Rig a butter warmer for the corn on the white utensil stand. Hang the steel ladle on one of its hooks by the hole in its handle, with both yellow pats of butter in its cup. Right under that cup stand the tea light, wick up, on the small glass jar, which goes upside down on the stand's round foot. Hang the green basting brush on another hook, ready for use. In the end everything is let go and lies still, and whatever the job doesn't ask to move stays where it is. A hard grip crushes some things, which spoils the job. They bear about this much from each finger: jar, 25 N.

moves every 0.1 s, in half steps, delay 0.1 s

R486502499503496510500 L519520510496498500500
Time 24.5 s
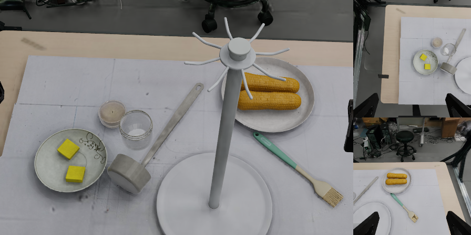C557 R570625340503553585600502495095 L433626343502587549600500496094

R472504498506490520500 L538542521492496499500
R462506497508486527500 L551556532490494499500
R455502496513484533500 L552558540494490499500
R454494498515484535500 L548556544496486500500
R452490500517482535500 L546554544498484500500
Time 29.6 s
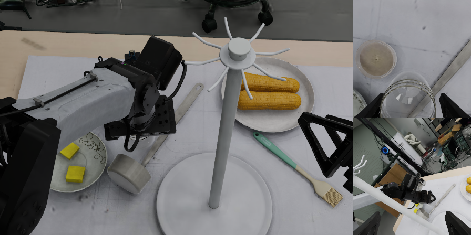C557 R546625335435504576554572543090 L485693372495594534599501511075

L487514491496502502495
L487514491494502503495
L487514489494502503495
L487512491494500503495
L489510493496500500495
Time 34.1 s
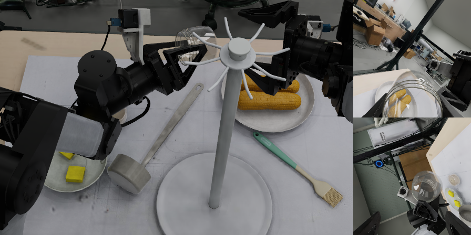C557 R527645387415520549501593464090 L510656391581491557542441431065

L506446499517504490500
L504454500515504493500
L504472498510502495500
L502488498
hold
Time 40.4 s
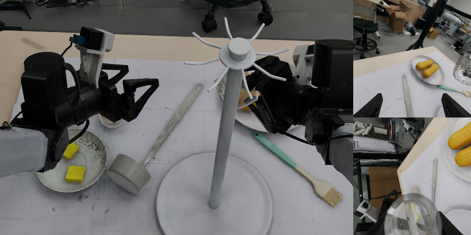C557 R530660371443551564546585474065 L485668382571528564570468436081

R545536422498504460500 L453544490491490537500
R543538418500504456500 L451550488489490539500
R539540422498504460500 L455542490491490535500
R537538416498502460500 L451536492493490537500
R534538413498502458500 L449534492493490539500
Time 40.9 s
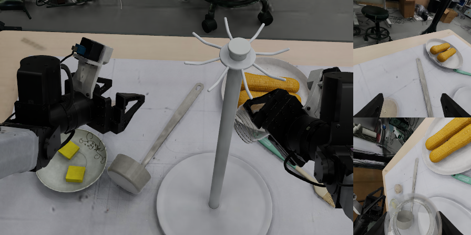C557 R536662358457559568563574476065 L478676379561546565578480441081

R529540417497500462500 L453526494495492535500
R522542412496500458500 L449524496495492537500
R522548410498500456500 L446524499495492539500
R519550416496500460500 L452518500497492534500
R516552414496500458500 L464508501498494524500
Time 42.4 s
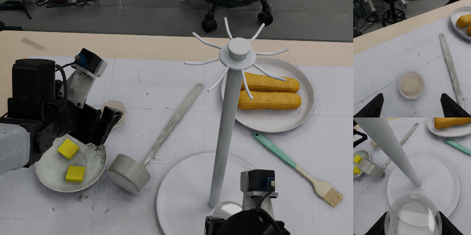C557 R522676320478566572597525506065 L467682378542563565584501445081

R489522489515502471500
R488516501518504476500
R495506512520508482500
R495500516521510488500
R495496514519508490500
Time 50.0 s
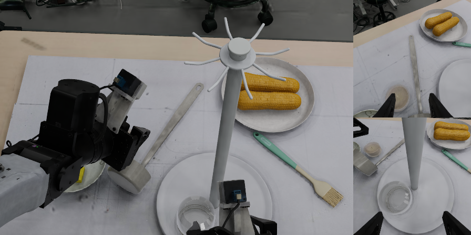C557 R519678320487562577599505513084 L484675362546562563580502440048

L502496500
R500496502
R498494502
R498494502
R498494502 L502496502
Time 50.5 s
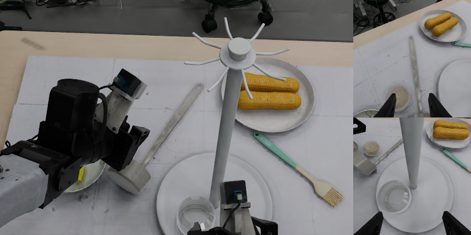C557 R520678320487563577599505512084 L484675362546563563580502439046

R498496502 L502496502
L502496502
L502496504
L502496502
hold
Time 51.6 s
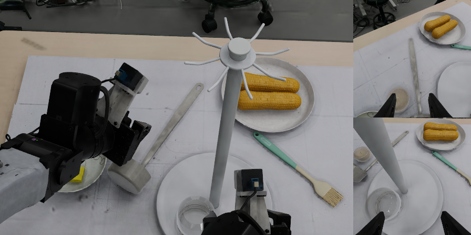C557 R530674325493563577600507504080 L485672364545564562581501441046

R539520529460456479495 L472554504457468518505
R511530515464456483495 L474550498463474515500
R494532521467446487495 L471550495461472515504
R489528533467442489495 L467552495457468518505
R493512535477456494495 L474546496465472515500
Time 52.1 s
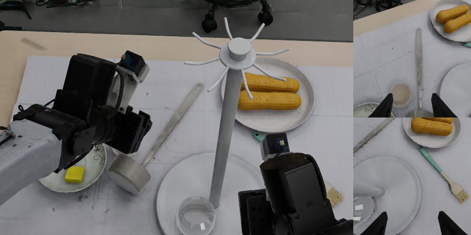C557 R540677333493579560599497515070 L484676366533578554588496452058

R490514543478454496495 L471546495465472517505
R488516545478450496495 L469550489462470519506
R492508543484458497495 L473542492467474517500
R494512549482458498495 L471544491463472517500
R492516549478454498495 L469546487460470520500
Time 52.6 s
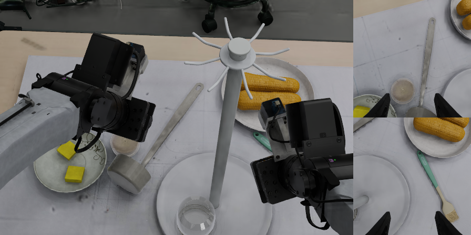C557 R543680344489588546594494533061 L482679368521588544593496464063

R492516545480460500495 L471542489465472517500
R496520543478460498495 L471544485464472519500
R495520533478462498495 L468544479464472519500
R495520537478464500495 L471540485466474519500
R491520515482472502495 L472538480471478517500
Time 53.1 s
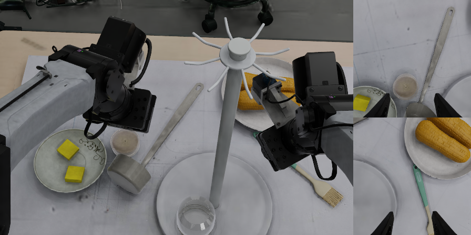C557 R546682359487593535586493550053 L481681370511595531597496478063

R490520503480474504495 L474534476477484514500
R490518499480476504495 L476528478483490512500
R493518507482478506495 L478526484489492511500
R492520501482480506495 L481524488491494511500
R490520495483482508495 L481524490491494511500
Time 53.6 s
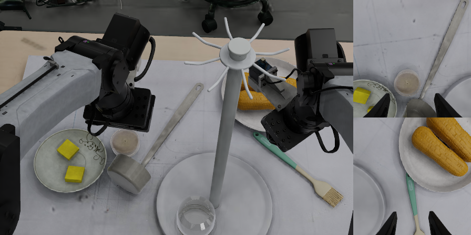C557 R548684364487595527581494558044 L479683368507596526598498482063

R488518495485482507495 L485522489493494509500
R488518495485484507495 L489516493495496507500
R487518493485484507500 L494506497
R487518493485486507500 L496504496
R485516487487488509500 L498504498
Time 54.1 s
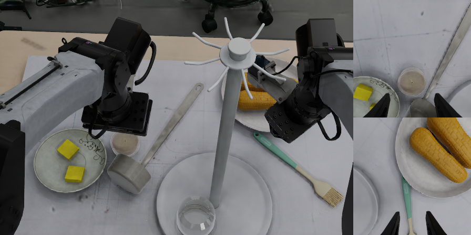C557 R548685368487596523578495563038 L477685367502597523599501485063

R484516483489490509500
R484514479489492509500
R482512481491492511500
R482512481491494511500
R482512483491494511500
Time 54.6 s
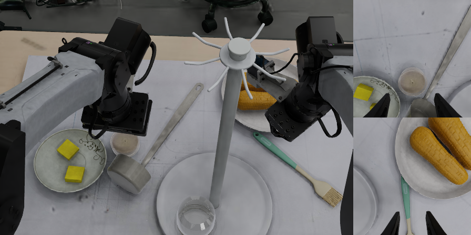C557 R548685367486597521576497565038 L477685367502597523599502485063

R487512485493494509500
R491510487492496505500
R493506493
R497504494
hold
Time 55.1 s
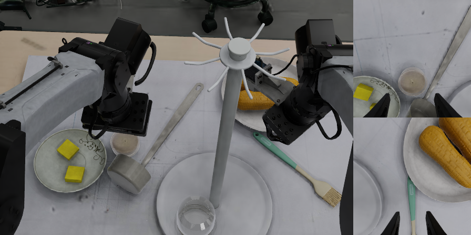C557 R546687366482597518575501566038 L477685367502597522599502485063

hold
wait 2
L504522504504506498506
L507544505506512495506
L507554505506512495500
L509548511506510495500
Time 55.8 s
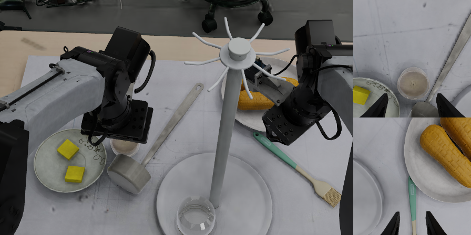C557 R546687366482597518575502566038 L476692365502598521598502482068

L509534513508506495500
L509526511506504495500
L507518507
L502514504500502498500
L500510500
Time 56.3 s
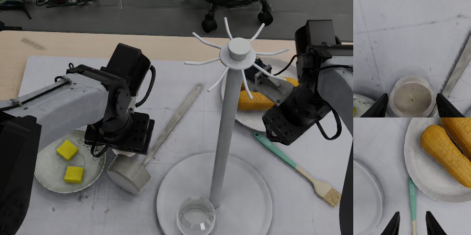C557 R546687366482597518575502566038 L477698366504597523598501480068

L500508498
L500506498498502500494
L500504498498502500494
L500502498498502500489
L500500498500502500489
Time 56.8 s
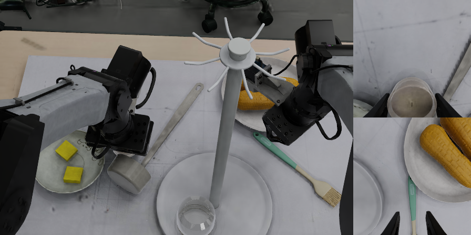C557 R547687366483597518575501566038 L477699366504597522598501480059

L500498498500502500489
L500498498500502500489
L500498498500502500494
L500498498500502500494
L500456500500500500494
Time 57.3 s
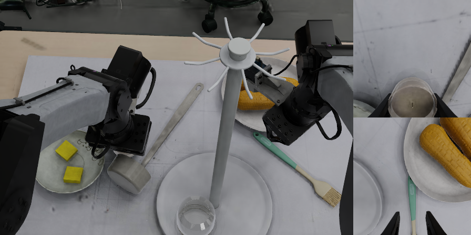C557 R547687366483597518575501566038 L477699366504597522598501479055

L500412502500500500504
L512372499504496496500
L526342498513492493500
L535344469517486488500
L545360440517480488500
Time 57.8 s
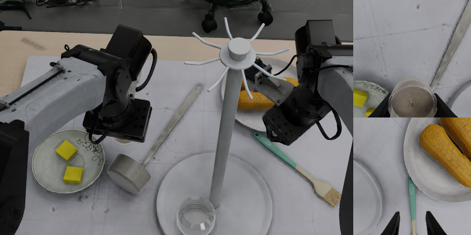C557 R547687366483597518575501566038 L480682365505597524598500480055

L539402420511478491500
L531432419509476493500
L517460422506476495500
L513478421504476498500
L513482423506476495500
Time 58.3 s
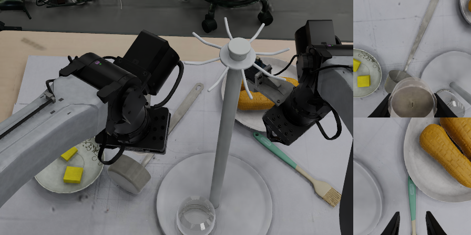C557 R547687366483597518575501566038 L488671348507596528599497487055

L515482424508478495500
L520480426508478495500
L524478428508476495500
L524482430508476497500
L528486433506474499500
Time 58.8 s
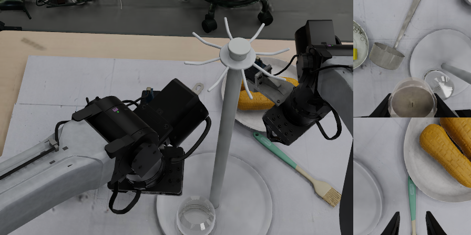C557 R547687366483597518575501566038 L495671331506596529600496492055

L531490437504472502500
L531492445504472502500
L519490468504474502500
L518494480506476503500
L521494488508478503500
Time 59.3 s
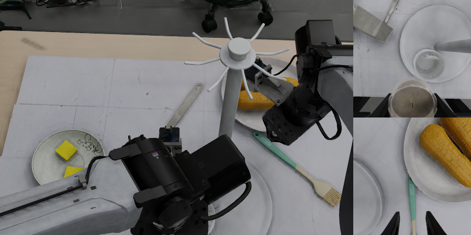C557 R547687366483597518575501566037 L501672318501596527600499501055

L523496488508480503500
L523494488506484503500
L516490495506484501500
L514488499508486501500
L512488497508488501500
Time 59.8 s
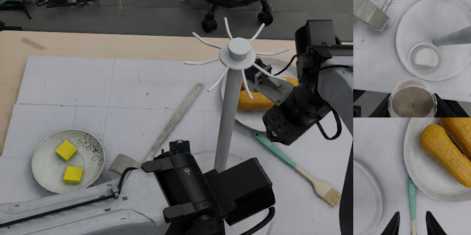C557 R547687366483597518575501566037 L505675314497596527600501507055

L512490497508490501500
L512490497506490501500
L510488499506490501500
L508486503508492501500
L505484506508494501500
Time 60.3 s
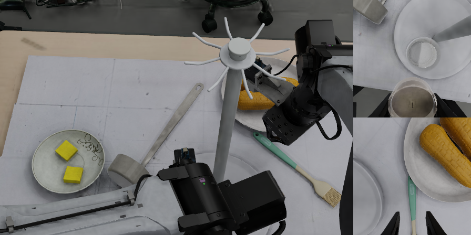C557 R547687366483597518575501566037 L507676312495596527599502510055

L503482508508494501500
L501482510508496501500
L501484510508496499500
L501484508506496499500
L501486508506496499500
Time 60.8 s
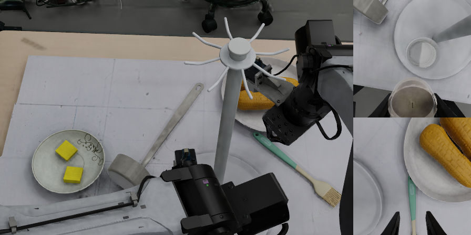C557 R547687366483597518575501566037 L507675312494596529599502511055

L502488504
L500494502
hold
hold
hold
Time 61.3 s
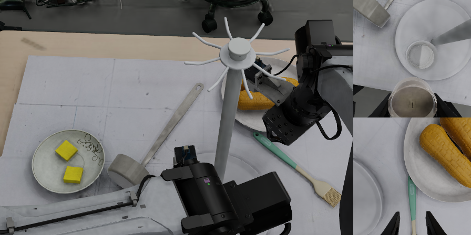C557 R547687366483597518575501566037 L507674313494595530599502513055

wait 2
R510520497504500502500
R518538494508500503500
R523554488506494501494 L508504523500502496500
R524550494510488501494 L516508547501502492500
R511536509512488501500 L524512566501504488500
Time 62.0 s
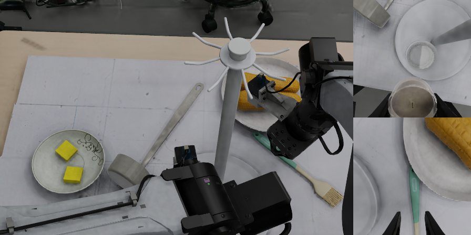C557 R550695361483597515575503566032 L507674315494595531599502513055

R501534512510490501500 L529516576501506486500
R497530512508492503500 L527520556499506490500
R497532506504494504500 L523526536496506496500
R496532500 L518528517494506501500
R496530498 L513530509492504501500
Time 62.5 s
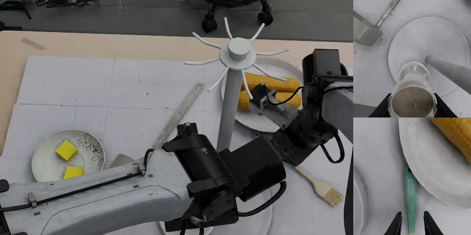C557 R551699362483597518573500569032 L510678325495595531599501513055

R496526498498498502500 L509524505494502501500
R498524498 L508520503494502501500
R498520496 L508516503
R498518496 L508512503
R498516496498498502494 L506508501496502496519
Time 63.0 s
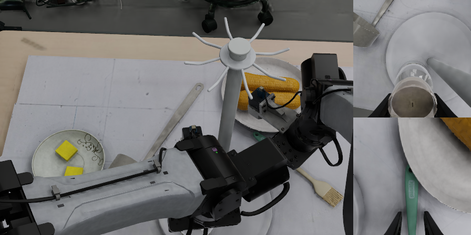C557 R551701362483597518573500569032 L510681325493595529599504513055

R498516496498498502494 L506506501496502496519
R498516496498498502489 L506508501496502496512
R498516496498498502489 L506506501
R498516496496498502489 L506506501
R502516496496498500491 L504506502
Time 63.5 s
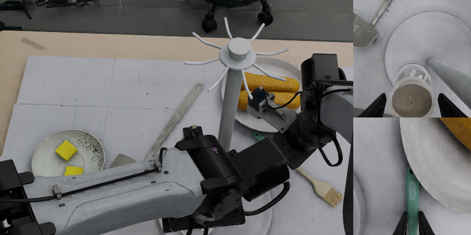C557 R550701362481597518572501569014 L510682325494596528599503512073

R502516496496498500492 L504506500
R504514496496500498493 L502504500
R504514496496500498495
R504514496496500498495
R498492478498500500504 L498494500502500500500
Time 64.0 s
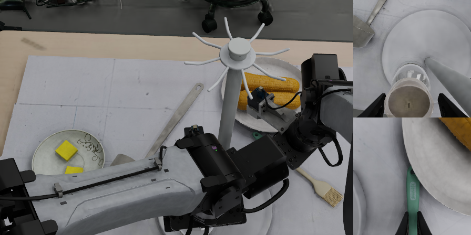C557 R550701362481596518572501570013 L511682325495596527599502512073

R490470459502502502500 L498486500504500498500
R485448441 L498478500506500495500
R486448451 L498478500506500495500
R483424469515506507500 L496464498507500491500
R478414474525510512500 L494452497509500487500
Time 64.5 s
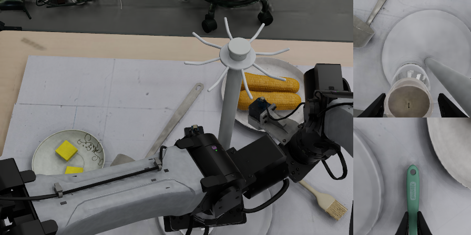C557 R550697354481596519572501569013 L511682325495596527599502512073

R471408466527512516500 L492444497511500485500
R467396473534514519500 L475444492511498485500
R466396477536514523500 L459452486509496487500
R470408475532514521500 L450460484507496489500
R469410473532514523500 L440472505505506491500
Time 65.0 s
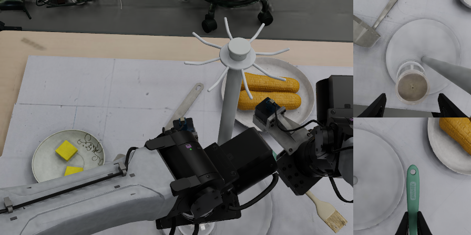C557 R546682345476590537577495563013 L508672324504594533599491512073

R471410472534514523500 L428488524502518496500
R472416474532514523500 L429500532500524500500
R472412474534514523500 L450500547498530500494
R472410474532514523500 L473500559498536500494
R474412474532514523500 L484500568498536500489
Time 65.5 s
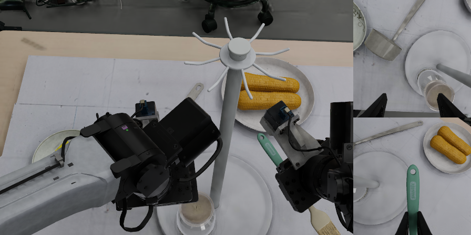C557 R543669338471578555583492555013 L494672333507595530599491505068

R475410472532514523500 L501504576498536502489
R475414466530514525500 L515504581498538502489
R477418464530512523500 L521504580498536502492
R477416462530512523500 L525508580500534502489
R478416460530512523500 L529510580500534502491
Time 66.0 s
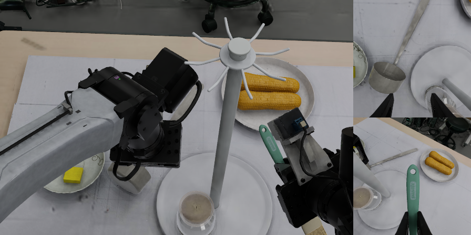C557 R538654332467561572587491548013 L493675349509597525599494488048

R481420462528512524500 L531512576500532504495
R485418463530512523500 L531516576500532504495
R487420463530510523500 L530520572499532506500
R489418465530510523500 L528520568499530506500
R491414467532508525500 L526522568499530506500
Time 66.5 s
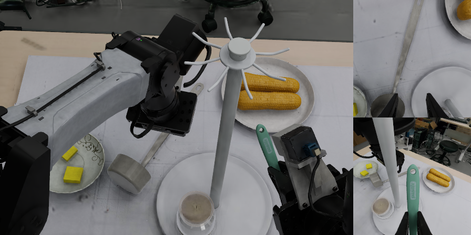C557 R533640324461542582588492546013 L500679367510597523596497470040

R491410469533508527500 L524524568499528506500
R493404470535508527500 L522524566500528504500
R494394472539506531500 L518528567500528504500
R498388478539508533500 L514528563500528504500
R504384482539508535500 L511526561500528504500
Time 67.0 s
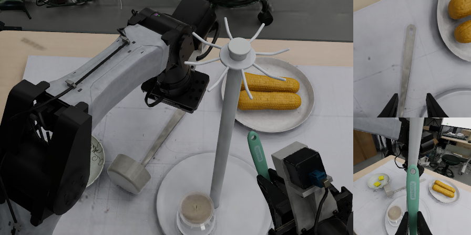C557 R528631317454527584587495549013 L504685383511597522590500456040

R509398487533510531500 L508520541498522502500
R509398493531510531500 L503512516496514502500
R506400495529510532500 L502504496496510500500
R506400495529508532500 L503498492498506500500
R508404497527508530500 L505498493
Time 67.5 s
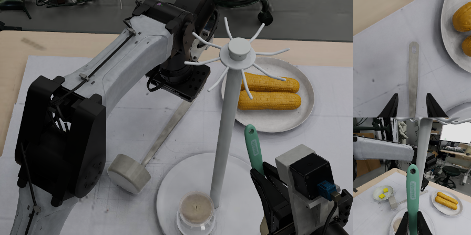C557 R525623315450514586586497551013 L505688389511597521585502448040

R512412499523510528500 L505496493
R510418497520508526500 L505496493
R510420495520506526500 L506496495
R512420495520506526500 L504496496
R512422495518506526500 L504496498
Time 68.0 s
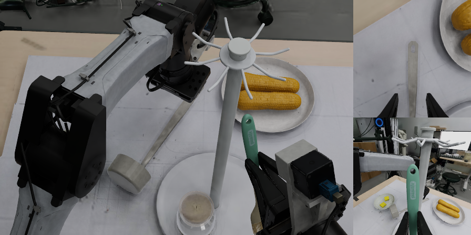C557 R523618316451507587587498549013 L505688388511597521585501448040

R509428493516504525500 L502496498
R514434495514504523500
R517438492514504521500
R517440492514504521500
R517442490512502521500
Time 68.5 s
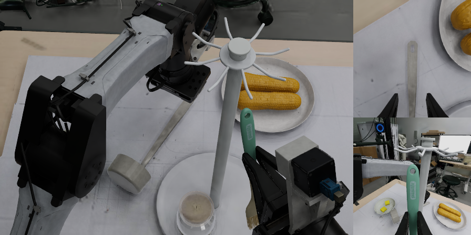C557 R522616316451504587587499549013 L505688388511597521585501447040

R517442490512504519500
R515448491512502517500
R513462493509502513500
R508482495505502508500
R502496498
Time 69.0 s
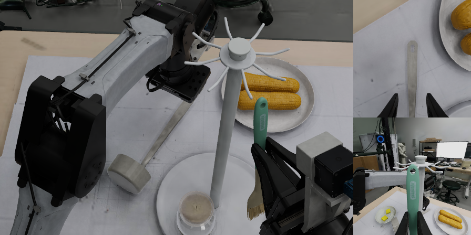C557 R524609315452495588588503548013 L505688388511597520585501447040

L500496502
L500496502
L500496502
L500496502
R494504501498498498500 L502496502
R490506503496498496500 L502496502
R489508507495498494500 L500496502
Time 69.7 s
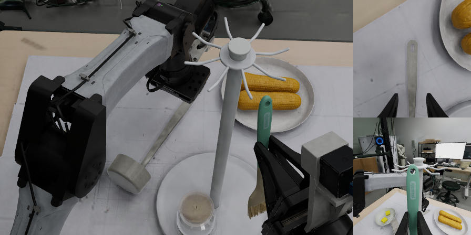C557 R525609315453495588588504547013 L505689388511597520585501447040

R487514513493500493500 L500496502
R489518513493500493500 L500496502
R491516509495500492500 L502496500
R495512507495500494500
R494510505
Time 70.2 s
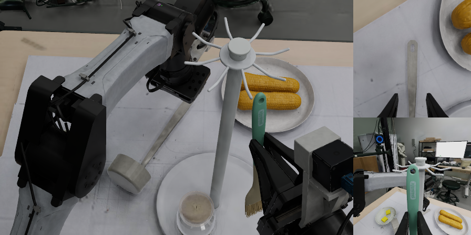C557 R523609316453497588588503547013 L505688388511597520585501447040

R494510505
R494514505
R496514504
R498512502
R498508502
